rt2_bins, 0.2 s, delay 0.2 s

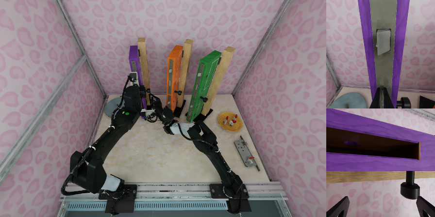R 515 135 219, 80 51 30, -36 1 93, 92. L 463 202 393, 99 10 -3, 10 -99 -2, 4. Camera -111 59 883, 63 0 -78, -1 -100 0

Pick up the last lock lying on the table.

0 102 101 114 132 181 115 5 114 125 128 142 127 115 134
